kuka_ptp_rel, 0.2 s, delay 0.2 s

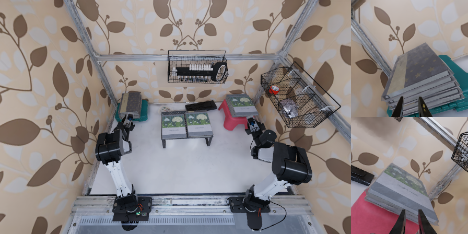R joints -18 98 31 71 -21 -34, 433 -383 194, 100 5 7, 0 -82 57, 17. L joints 14 119 44 77 10 30, 497 406 140, 100 8 3, 8 -86 -50, 19. Camera -120 71 887, 63 1 -77, 0 -100 -1

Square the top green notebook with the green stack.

R: PTP_REL {A1 0.07, A2 0.10, A3 -0.03, A4 0.04, A5 0.12, A6 0.04}
R: GRIP(15.7)
L: GRIP(18.3)
